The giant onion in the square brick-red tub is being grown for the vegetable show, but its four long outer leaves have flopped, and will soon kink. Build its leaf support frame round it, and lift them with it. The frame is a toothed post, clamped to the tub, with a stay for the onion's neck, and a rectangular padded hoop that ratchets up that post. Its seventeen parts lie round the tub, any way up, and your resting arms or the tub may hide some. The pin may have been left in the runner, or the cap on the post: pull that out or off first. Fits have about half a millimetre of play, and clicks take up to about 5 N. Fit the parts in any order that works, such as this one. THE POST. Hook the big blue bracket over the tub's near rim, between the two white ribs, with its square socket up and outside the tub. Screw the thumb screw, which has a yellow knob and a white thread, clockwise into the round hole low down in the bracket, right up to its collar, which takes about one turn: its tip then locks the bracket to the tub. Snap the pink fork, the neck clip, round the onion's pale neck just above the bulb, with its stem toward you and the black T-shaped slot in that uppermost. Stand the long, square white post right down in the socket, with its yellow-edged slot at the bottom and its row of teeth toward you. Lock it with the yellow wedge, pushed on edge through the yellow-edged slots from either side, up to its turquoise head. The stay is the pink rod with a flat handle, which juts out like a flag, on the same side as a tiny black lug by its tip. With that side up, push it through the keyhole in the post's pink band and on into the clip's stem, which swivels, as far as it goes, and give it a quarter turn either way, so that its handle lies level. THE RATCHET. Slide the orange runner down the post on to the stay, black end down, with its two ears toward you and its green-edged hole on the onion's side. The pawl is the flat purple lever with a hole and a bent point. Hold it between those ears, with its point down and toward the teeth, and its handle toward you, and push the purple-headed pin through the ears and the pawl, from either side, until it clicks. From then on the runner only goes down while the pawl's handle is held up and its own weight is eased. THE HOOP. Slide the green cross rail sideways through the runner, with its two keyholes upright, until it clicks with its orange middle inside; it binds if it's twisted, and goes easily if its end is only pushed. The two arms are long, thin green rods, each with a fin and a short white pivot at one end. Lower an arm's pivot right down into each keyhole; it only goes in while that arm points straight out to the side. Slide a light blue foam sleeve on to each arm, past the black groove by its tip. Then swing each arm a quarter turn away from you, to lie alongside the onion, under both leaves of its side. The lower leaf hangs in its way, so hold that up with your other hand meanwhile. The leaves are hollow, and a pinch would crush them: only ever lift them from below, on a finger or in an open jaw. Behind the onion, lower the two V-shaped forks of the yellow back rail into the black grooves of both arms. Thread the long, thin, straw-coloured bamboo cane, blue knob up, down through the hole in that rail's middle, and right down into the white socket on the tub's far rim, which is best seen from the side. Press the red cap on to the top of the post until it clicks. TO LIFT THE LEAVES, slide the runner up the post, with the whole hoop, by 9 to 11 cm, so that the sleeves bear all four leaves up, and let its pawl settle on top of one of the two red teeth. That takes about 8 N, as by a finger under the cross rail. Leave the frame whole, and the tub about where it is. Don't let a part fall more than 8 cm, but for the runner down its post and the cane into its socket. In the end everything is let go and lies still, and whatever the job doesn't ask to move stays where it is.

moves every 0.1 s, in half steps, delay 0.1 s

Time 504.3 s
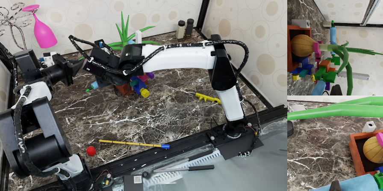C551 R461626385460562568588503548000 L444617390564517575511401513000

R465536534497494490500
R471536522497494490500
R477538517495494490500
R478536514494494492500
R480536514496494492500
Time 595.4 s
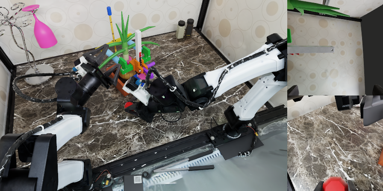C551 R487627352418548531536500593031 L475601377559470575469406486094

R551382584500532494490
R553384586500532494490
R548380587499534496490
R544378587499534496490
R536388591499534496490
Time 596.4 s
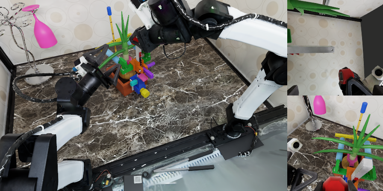C551 R493586387437550559568499573031 L475601377559470575469406486094

R509470567498522499490
R510474556499520502490
R511480548499518502490
R512484538501514503490
R511484536501514504490
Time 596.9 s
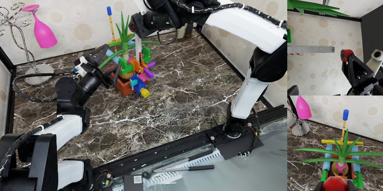C551 R492584399446553565576497565031 L475601377559470575469406486094

R512484525501512504490
R510488514502508507490
R510494508502506507490
R511500506502506507490
R511498506502506507490
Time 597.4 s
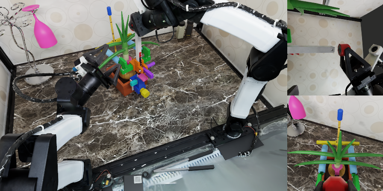C551 R492587401448555566577496564031 L475601377559470575469406486094

R511490504504506512490
R513484505504506514490
R516482503504506512490
R516482503503506510490
R516484503502506507490
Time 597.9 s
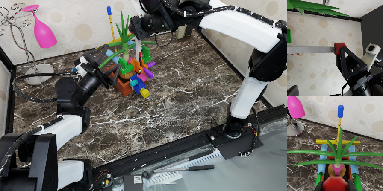C551 R491589401447553567577497564031 L475601377559470575469406486094

R516484501502506507490
R516482501502506507490
R516482501502506507490
R516484501502504507490
R512484502502504505490
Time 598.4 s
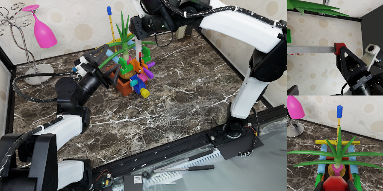C551 R492589401448553567578497563032 L475601377559470575469406486094

R508484503
R501488503
R497492501
R497492501
R498492499
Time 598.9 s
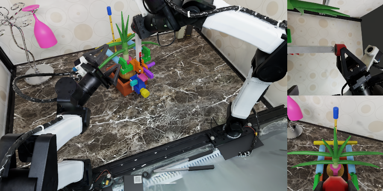C551 R493587402448551568579498561032 L475601377559470575469406486094

R498494499
R498494499
R498494499
R498496499
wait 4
R498500499498490499490
R498498499498480499490
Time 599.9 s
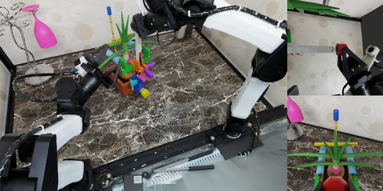C551 R493587402447551568578499562032 L475601377559470575469406486094

R497496497500466500490
R496496492500454500490
R493502485501444498490
R485508482499438496490
R480516478500432494490
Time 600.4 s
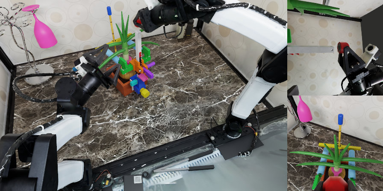C551 R495584405433550555563500578032 L475601377559470575469406486094

R479520474500430494490
R481522470499430496490
R482522466499430497490
R482526466499432497490
R481528468498436495490
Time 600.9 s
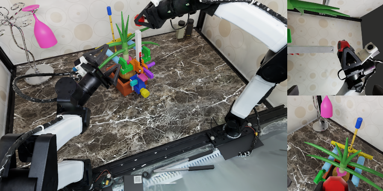C551 R495583404420549533538498593032 L475601377559470575469406486094

R481532470496444494490
R482532473494454494490
R486530472494466494490
R490524475493476495490
R491522482495482496490
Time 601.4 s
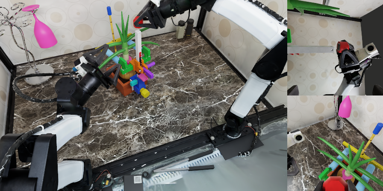C551 R494585402415549517518497598032 L475601377559470575469406486094

R492522487493486495490
R493522489493490495490
R494520492493492495490
R498514495495496496490
R499508497
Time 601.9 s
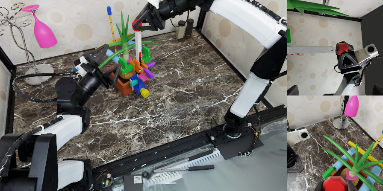C551 R493587401415551511512500599032 L475601377559470575469406486094

hold
hold
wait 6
R502500505
R506500506499498502490
R504504506
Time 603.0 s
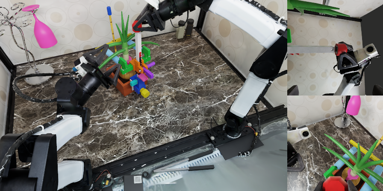C551 R493587401415551510512500599032 L475601377559470575469406486094

R502508501
R498510495
R498510495
R498508495
R498506495
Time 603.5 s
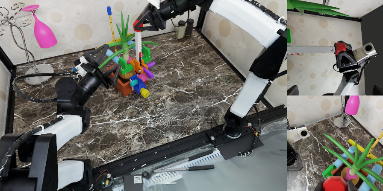C551 R494588402415551510512501599032 L475601377559470575469406486094

R498506495
R498506495
R499504496
R499498496
R501496496
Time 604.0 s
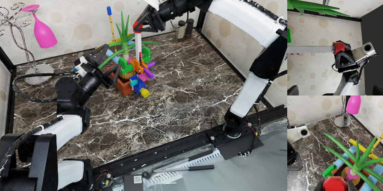C551 R493589402415551509511501599032 L475601377559470575469406486094

R503496497
R503496499
R503496499
R503496499
R503496499
R503496499
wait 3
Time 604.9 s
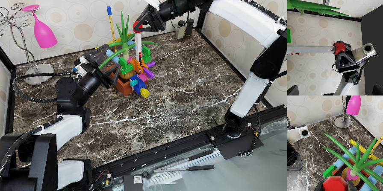C551 R493588401414551509511501599032 L475601377559470575469406486094

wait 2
R499504497
R498506495
R499510497
R498510499
R497512501
R496516501
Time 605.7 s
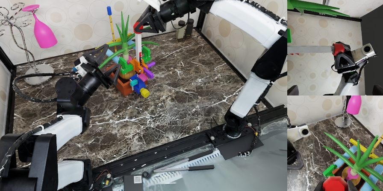C551 R494589401414550509511500599032 L475601377559470575469406486094

R496520501
R496524501
R497524501
R497520503
R499524504
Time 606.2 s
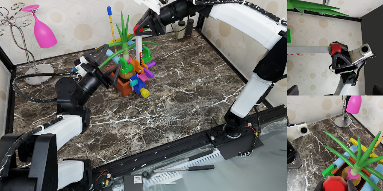C551 R494591401414550510511500599032 L475601377559470575469406486094

R499528504
R499528504498502495490
R499530504496502492490
R499530504494502492490
R499530504494502492490
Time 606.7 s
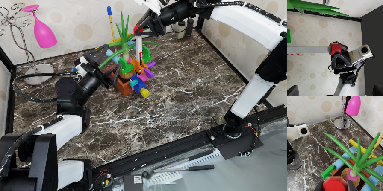C551 R494592401413548510511499599032 L475601377559470575469406486094

R499530504494502492490
R499530504494502492490
R499528504494502492490
R499528504494500492490
R499522504496500494490
R500500500500500500490
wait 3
R505528498493502491490
R510556497486502480490
R517582493480504472490
R524608491473504461490
R523606493475504464490
R524608491475504464490
R524610491475504464490
R524610491475506464490
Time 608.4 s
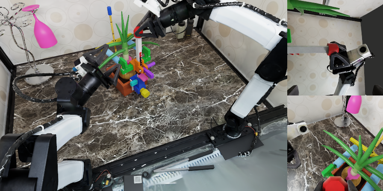C551 R494593401413549510511500599032 L475601377559470575469406486094

R524612491475506462490
R525610494475506462490
R518584496480504472490
R511558500488504481490
R504530499494502492490
R499504502500500500490
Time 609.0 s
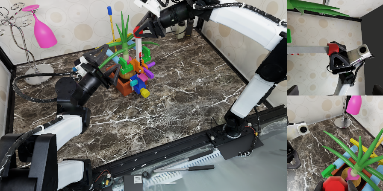C551 R494593401413548510511499599032 L475601377559470575469406486094

R502504501
R502508501
R502508501
R502508501
R502508501
R502508501
R502508501
R501508498
R498478499504498506490 L505516504497492503485
R496448499511496517490 L510534508495484507485
R496450501511498517514 L514558513490470509476
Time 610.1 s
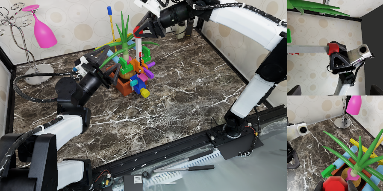C551 R494593401413548510511499599032 L477602377558470575470406486080

R496450499511498517514 L512578521485458512483
R517448495510498514512 L506588525484450516475
R536444494509498512500 L500592532483442517483
R558450493507496515513 L493600538481438519476
R572452489508494520513 L492596535483436519484
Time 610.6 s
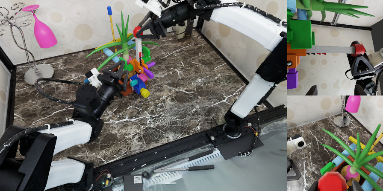C551 R497594402414550511512500599050 L485618379545484588481402492040

R570472486508488530520 L485582531487436519476
R561488489510484539514 L481568525492438516484
R537484492511484540507 L474542521498448512491
R529476495516482544513 L474528519499454508483
R530468498521480550513 L483518519502458505484
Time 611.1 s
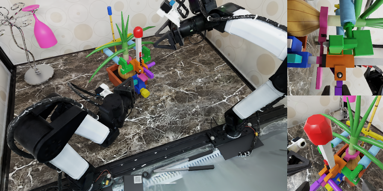C551 R511605403411544508512508599075 L487636382519499598496400499004

R537470496522480552507 L492522518501464504500
R543470498525480555513 L491528533498468506500
R540464495526480558513 L485522543501472504500
R536456494528480554507 L488514547501478503500
R530448492530480548500 L489512543501486503500
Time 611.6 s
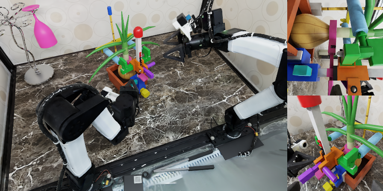C551 R522617406402521505508514599094 L488641389504500600499400500000

R526440492532480543500 L487508538501490503500
R524446491529482538500 L487508536501492503500
R520452490527484533500 L494510530
R514456490523486525500 L497508522
R512454489524488521500 L497508516
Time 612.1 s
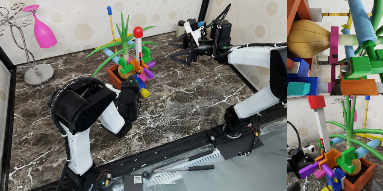C551 R527618406400506502502511599094 L487641394500499600499400499000

R512454491523490519500 L497506509
R513464492519492517500 L497508509
R515470495518492515500 L497508508
R515470495518492515500 L497508508
R513466492521492514500 L500508506
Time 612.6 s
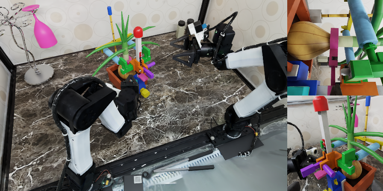C551 R529618407400498500499509600094 L486642394499499600500400499000

R508464490519494511500 L501504504
R506460489520494509500
R504462489519496507500
R503468491515496505500
R505474493513496505500
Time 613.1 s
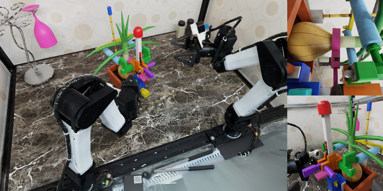C551 R529617406400495497497506600094 L486642395499500600500400500000

R504476495514498503500
R501480496510498501500
R501486498508500501500
R500486500506500502500
R499490502
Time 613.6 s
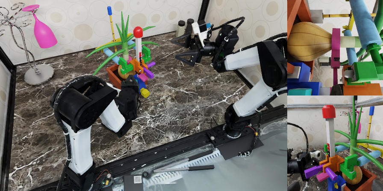C551 R530615405400494496496502600094 L486642395499499600500400499000

R499494502
R499496502
hold
hold
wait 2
L502500505
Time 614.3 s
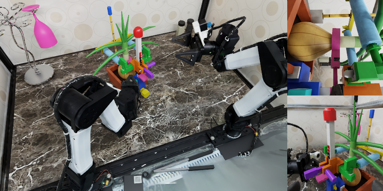C551 R530614405400494496496500600094 L486642395499499600500400499000

L502500511
L504500514
L503502516
L503506516
L503508516
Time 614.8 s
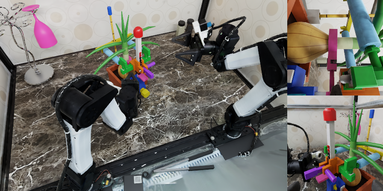C551 R530614405400494496496501600094 L487640398499497600499400497000

L503512516
L503512516495502502500
L504512512495502502500
L503510510495504502500
L504508506495504502500
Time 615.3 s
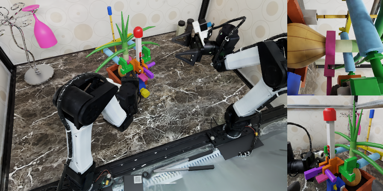C551 R530614405400494496496501600094 L487640401499497600499400497000

L503502503495502502500
L504494501
L504494501
L503486499
L503476499
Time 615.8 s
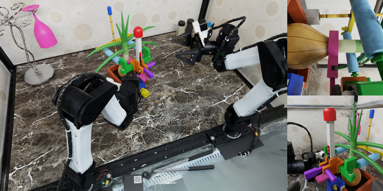C551 R530614405400494496496501600094 L487641401499499600501400499000

L501472498
L503470499
L503468499
L503464499
L501460498
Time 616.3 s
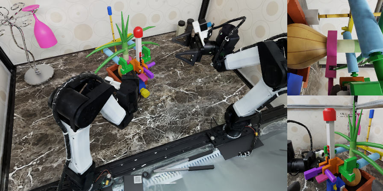C551 R530613405400494496496501600094 L487640401499502600502400502000

L501454498506502496500
L503450499506502494500
L502444501508500494500
L500440500511500493500
L500436500512500491500
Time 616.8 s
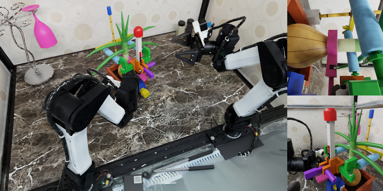C551 R530613405400494496496501600094 L487640401500506600505400506000

L500432500514500490500
L500426500514500490500
L499422502517500489500
L499418502517500487500
L501412503520500486500
